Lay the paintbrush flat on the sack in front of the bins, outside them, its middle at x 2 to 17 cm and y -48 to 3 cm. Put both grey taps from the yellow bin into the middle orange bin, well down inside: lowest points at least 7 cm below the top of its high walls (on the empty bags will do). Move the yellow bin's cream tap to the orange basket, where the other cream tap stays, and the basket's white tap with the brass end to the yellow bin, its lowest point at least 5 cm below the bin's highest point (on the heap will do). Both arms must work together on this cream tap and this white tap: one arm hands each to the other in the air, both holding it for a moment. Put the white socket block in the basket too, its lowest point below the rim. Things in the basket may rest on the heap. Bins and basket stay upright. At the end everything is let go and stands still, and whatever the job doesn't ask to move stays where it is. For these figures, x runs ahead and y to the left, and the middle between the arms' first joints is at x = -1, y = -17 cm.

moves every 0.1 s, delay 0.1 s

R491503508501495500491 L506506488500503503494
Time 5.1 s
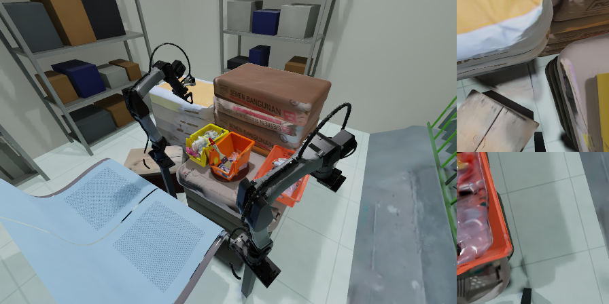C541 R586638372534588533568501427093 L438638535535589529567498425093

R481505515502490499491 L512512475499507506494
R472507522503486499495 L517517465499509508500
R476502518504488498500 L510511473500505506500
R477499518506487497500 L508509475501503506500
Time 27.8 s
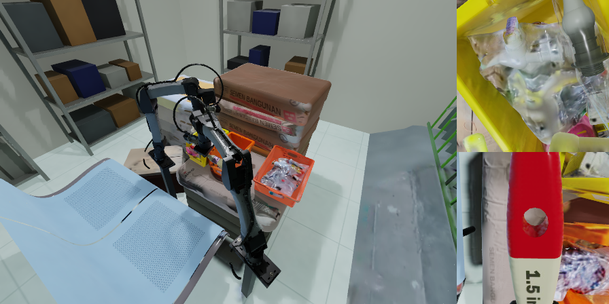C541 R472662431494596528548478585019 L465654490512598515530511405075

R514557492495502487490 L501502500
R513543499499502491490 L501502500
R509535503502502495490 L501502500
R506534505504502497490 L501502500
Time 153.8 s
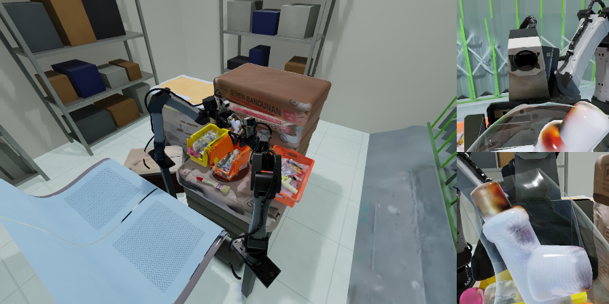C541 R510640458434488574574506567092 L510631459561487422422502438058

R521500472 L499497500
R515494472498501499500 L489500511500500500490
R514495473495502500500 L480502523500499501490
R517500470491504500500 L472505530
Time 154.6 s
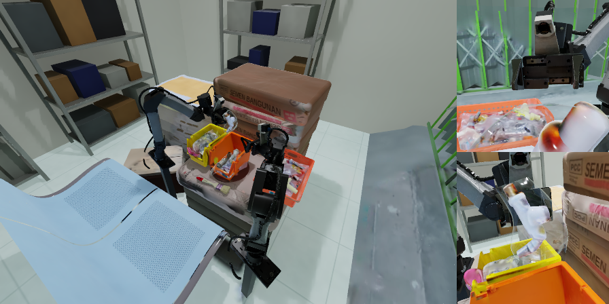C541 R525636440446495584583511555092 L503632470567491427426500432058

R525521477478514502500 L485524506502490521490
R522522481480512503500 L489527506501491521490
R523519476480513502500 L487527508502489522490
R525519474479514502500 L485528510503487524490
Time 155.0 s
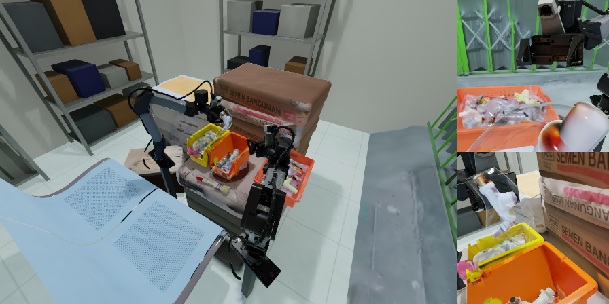C541 R532635433457506590589517542092 L498632471573502431432494427058

R522516478482511502500 L487522508502489519490
R523508475483512502500 L484516509503489519490
R524506472482513501500 L484514510504488519490
R519506477485511501500 L486511508503490516490
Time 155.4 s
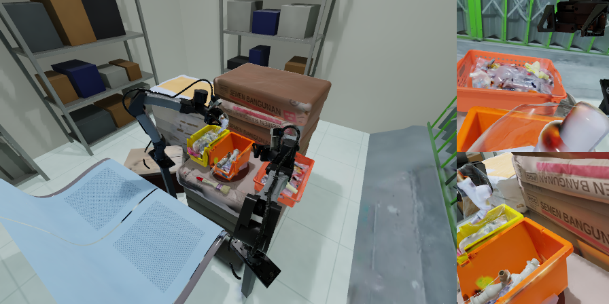C541 R540638426470520593594524525092 L496639473579518441443484419058

R519505473484512501500 L483512507504490517490
R521508470482513502500 L481515508504489519490
R519507475484511502500 L483512506503491516490
R520505472484511501500 L481511506503490517490
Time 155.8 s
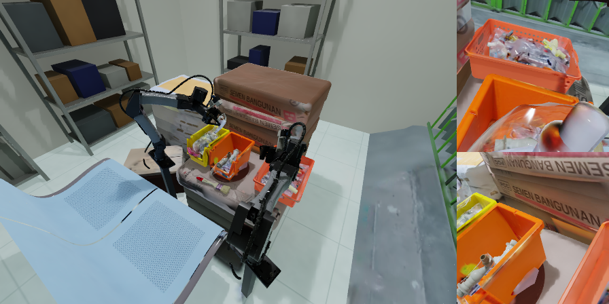C541 R548638418484533593596527507092 L493642477581534452456479413058

R520506468482512502500 L479512506504489519490
R517506473485510502500 L482509504503491515490
R517505471484511502500 L479510505503490516490
R518507467483512502500 L477512506503489518490
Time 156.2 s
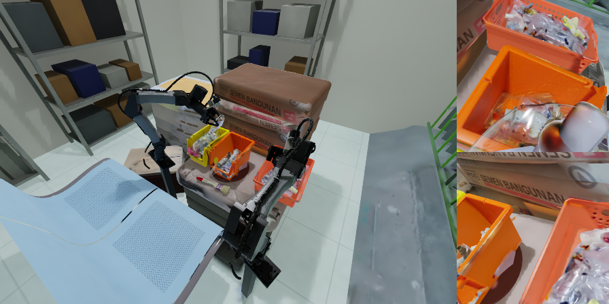C541 R555638410496545589596527490092 L490645480579548462469477408058

R516505473486510502500 L481509504502491515490
R518505471484511502500 L480509505502489517490
R520509469482512503500 L478512507503487519490
R517507474485510503500 L481510505502490516490
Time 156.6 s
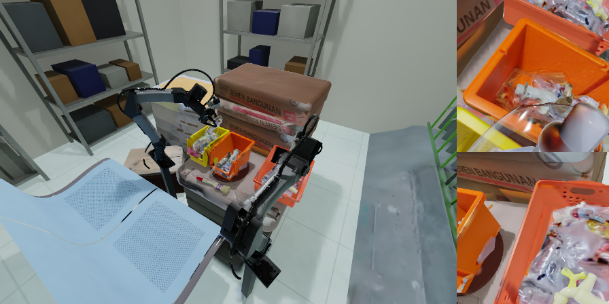C541 R562637402508556582593525474092 L486647482574560472481478404058

R518507471484511503500 L480513507502489518490
R518507467482512503500 L478518508502487521490
R516506473485510503500 L481517505501489518490
R517506470485511503500 L479517506501488519490
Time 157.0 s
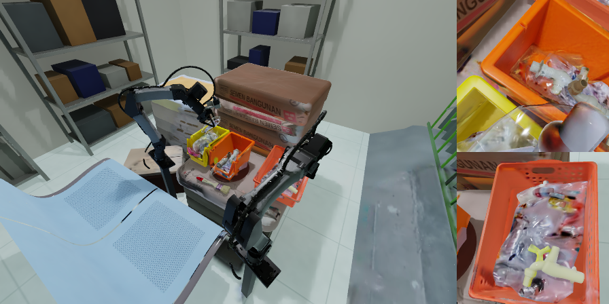C541 R571637393520568570588519456092 L482649484566573483496481402058

R518507467483512504500 L477518508502486521490
R515505473486510503500 L481514506501489518490
R516504471485511503500 L479515507502488519490
R517506467483512503500 L476517509502486521490
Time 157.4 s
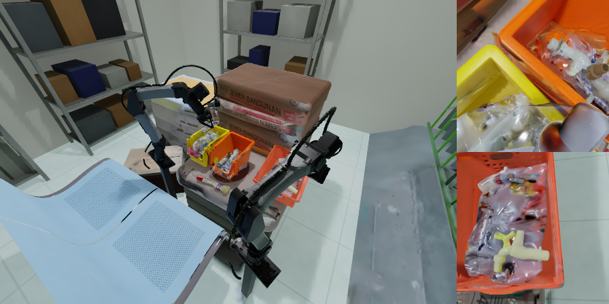C541 R577637386527576559582514444092 L479651486557582491507484402058

R515504473486510503500 L479514506502488518490
R517505471485511503500 L476515507502487520490
R518505467483513504500 L473516508503486522490
R515504472486511503500 L476514506502488518490
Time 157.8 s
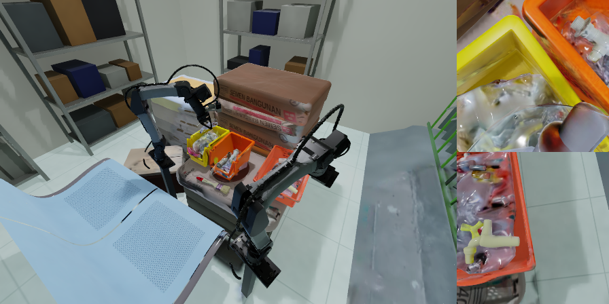C541 R583637378533583545574507433092 L476654488545589499520489403058

R506504482490506503500 L475517507502488519490
R497506490494502504500 L472519508503487521490
R496503494497501504500 L475530507503488519490
R497502497498500503500 L478538504502491515490
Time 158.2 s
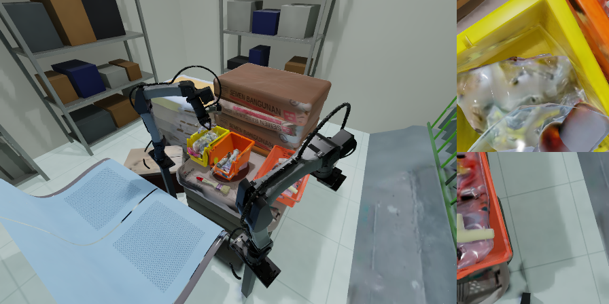C541 R587638373536587535569501427092 L472658491531595506531495405058

R497502498499500503500 L479537502501493512490
R498502498499500503500 L484534501501495508490
R498502499 L490526500501497504490
R498502499 L491524500500498503490
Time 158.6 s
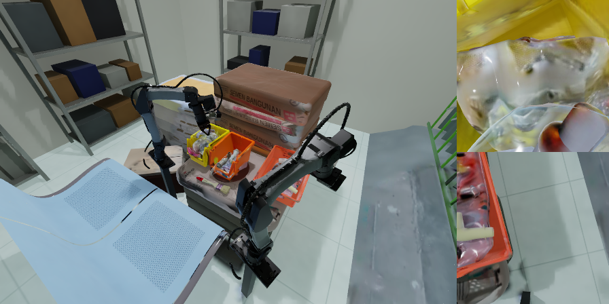C541 R587638373536587534569501427092 L469668491521597508536500407058

R498502499 L491520499500498503490
R498502499 L491514499
R498502499 L490512499
R498502499 L489512499500498503490
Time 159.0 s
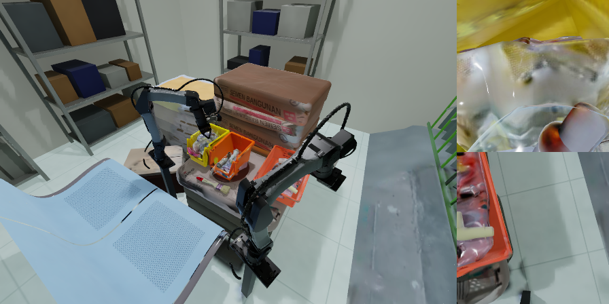C541 R587638373535587534568501427092 L470673492521597508537500407058

R498501499 L488514499500498503490
L487514499500499503490
L487513499500499503490
L488510499500499503490
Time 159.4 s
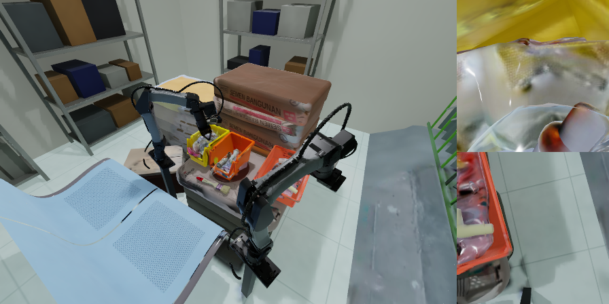C541 R586638372534588533568501427092 L470677492521597508537500407058

L488506499500499503490
L488504499500499503490
L486504499500499504490
L486504499500499504490
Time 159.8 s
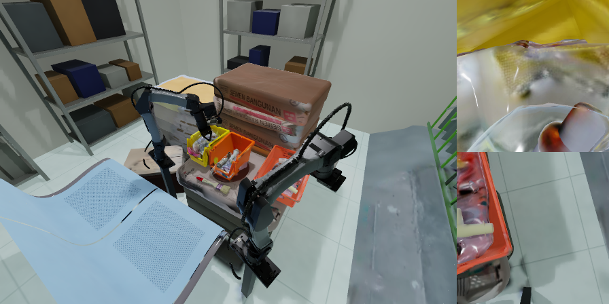C541 R586638372534588533568501427092 L470677492522597509537500407058

L486504499500499504490
L486504499500499504490
L485504499500499504490
L485504499500499504490
L487503499500499504490
L488502499500499503490
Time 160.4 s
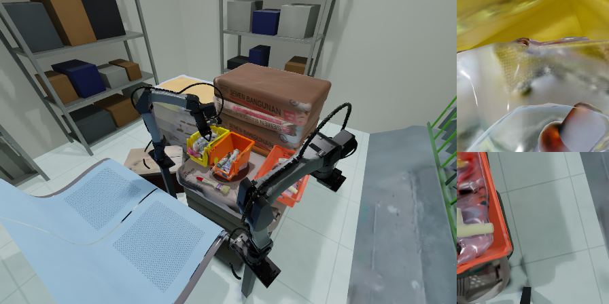C541 R586638372534588533568501427092 L470678492522597508537500407058

L488502499500499503490
L488502499500499503490
L488502499500499503490
L488502499500499503490
L490501499500499503490
L493501500
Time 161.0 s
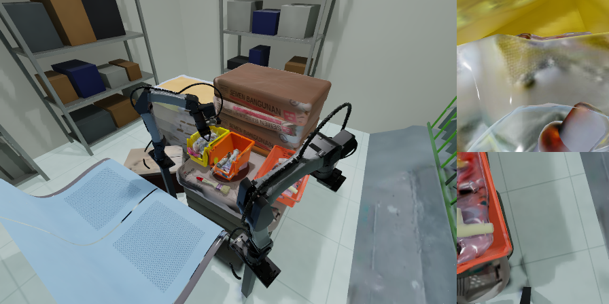C541 R586638372534588533568501427092 L468678491521597509538500407058

L495502500
L497501500
L497501500
L498501500
L498501500
L498501500
L498501500
L498501500
L498501500
L498501500
hold
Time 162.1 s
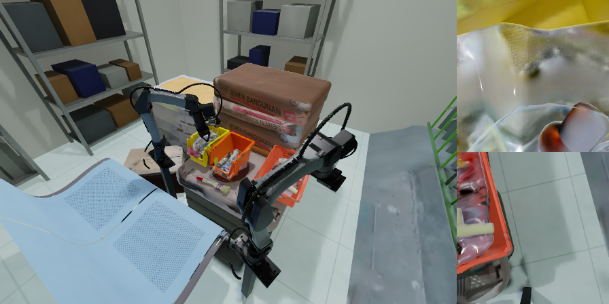C541 R586638372534588533568501427092 L467678491519598509538501407058

hold
hold
L500500500500500500518
L500500500500500500518
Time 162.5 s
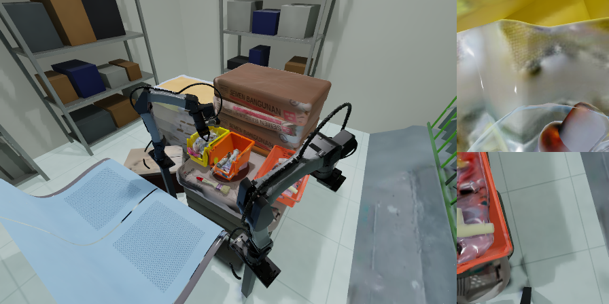C541 R586638372534588533568501427092 L467678491519598509538501407058

L500500500500500500516
hold
hold
hold
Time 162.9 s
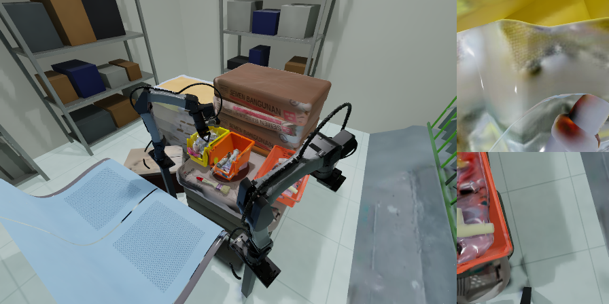C541 R586638372534588533568501427092 L467678491519598509538501407074

hold
hold
L500478499
L499456498
L495453487499498494492
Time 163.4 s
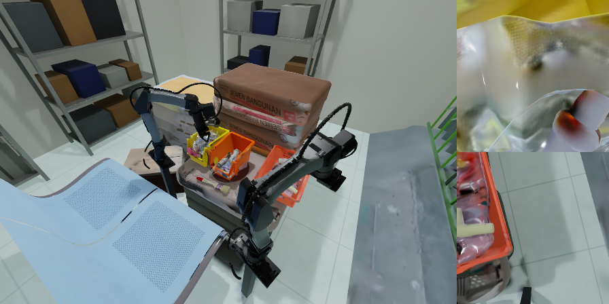C541 R586638372534588533568501427092 L466676491518598509538501407074

L488465476497497490492
L475492465495495490483
L475505465495494489487
L483510468495492488494
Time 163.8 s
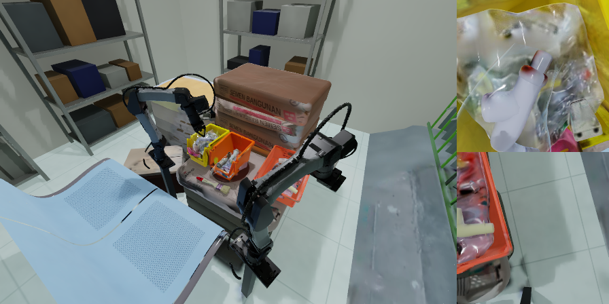C541 R586638372534588533568501427092 L462665483530595507538495408058

L497506480496492489500
L503502485497492488487
L505501487497493489487
L502502487498494490494
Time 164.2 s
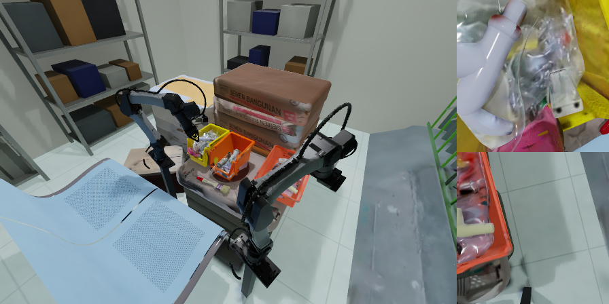C541 R586638372534588533568501427092 L456668475538592505541488409046

L503501487498495491500
L504501490498495492500
L504501492498495493500
L504500494499495493500
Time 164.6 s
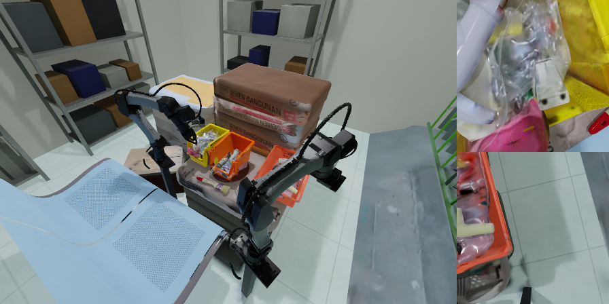C541 R586638372534588533568501427092 L454669471544590504542484411043

L504500493499496493500
L504500493499496494500
L504500495499497495500
L505499497499497496500
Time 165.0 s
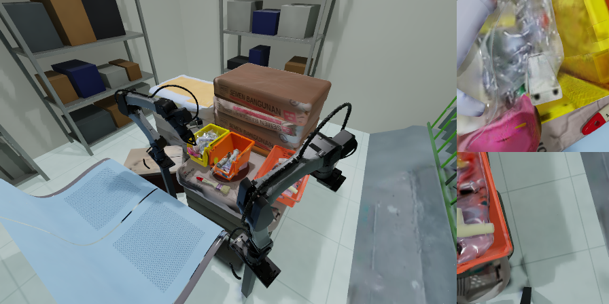C541 R586638372534588533568501427092 L453670468548588504543481412043

L506499499500498497500
L506499500500498497500
L506499500
L505500499
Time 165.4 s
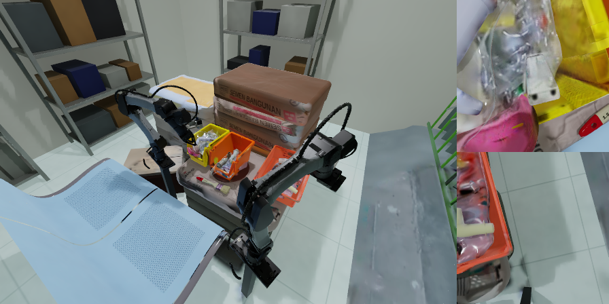C541 R586638372534588533568501427092 L453670468549587505545480413043

L505499499
L505499499
L505499500
L505499499
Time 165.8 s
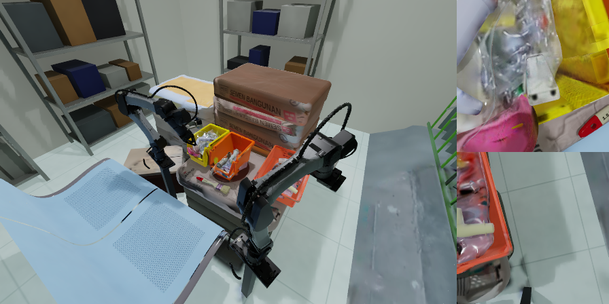C541 R586638372534588533568501427092 L453670468549587505545479413043

L505499499
L505499499
L505500500
L505499500
L505500500
L504500500
L504500500
L504500500
L504500500
L504500500
L504500500
L504500500
L503500500
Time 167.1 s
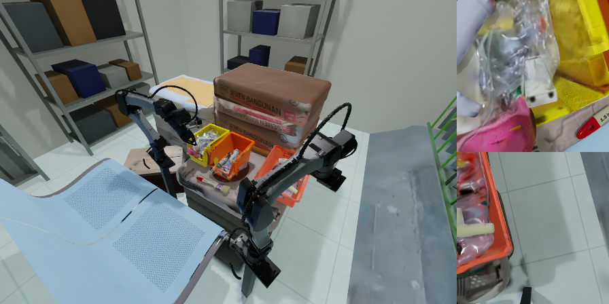C541 R586638372534588533568501427092 L454669468550586505545479413043

L502501500
L501501500
hold
L501502500
L501502500
hold
L500502500
L500502500
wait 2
L506512500500500501505
L510519501500500501505
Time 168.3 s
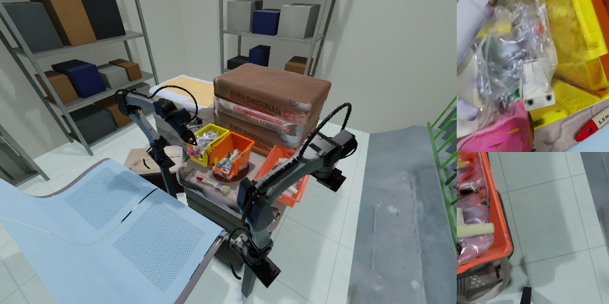C541 R586638372534588533568501427092 L454670468551586505545478413043

L513523500499501500500
L511514499
L511508496497502497500
L511507495497502498500
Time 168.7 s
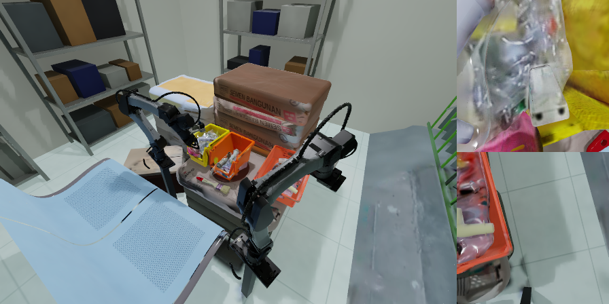C541 R586638372534588533568501427092 L456677469550587507546480413047

L510509496497502499500
L508510496498502500500
L507508496497502499500
L507507496497502499500
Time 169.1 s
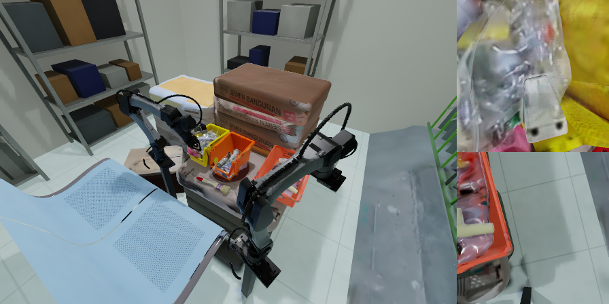C541 R586638372534588533568501427092 L459680469550586506546479414047

L506507496497502499500
L506507496498502500500
L504504496498503500500
L503502497498502500500
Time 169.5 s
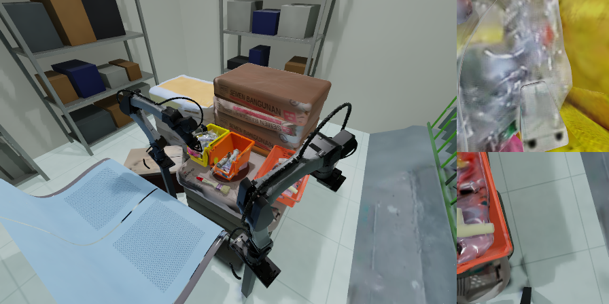C541 R586638372534588533568501427092 L460682468551586505546478414047

L502500497
L501500497
L500501497
L500501497
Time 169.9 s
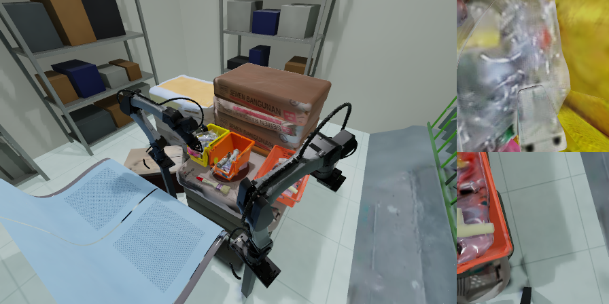C541 R586638372534588533568501427092 L461682468551586505546478414047

L500501497
L500501497
L500501497
L500501497
L500501498
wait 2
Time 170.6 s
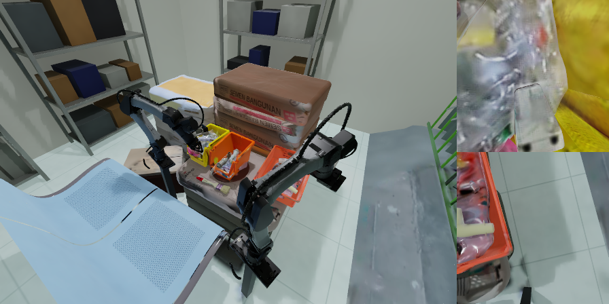C541 R586638372534588533568501427092 L461682468551586504545477414047

hold
hold
L502504500
L504508500
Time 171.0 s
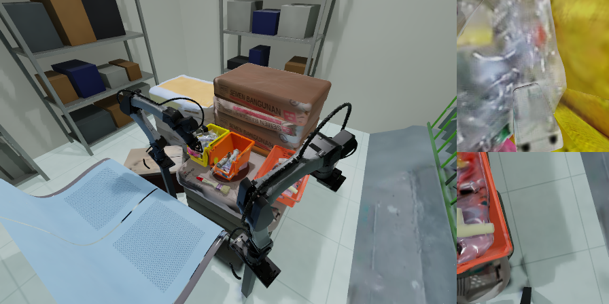C541 R586638372534588533568501427092 L461682468551586503544477413047

L504507500
L505507500
L506505500
L506506500
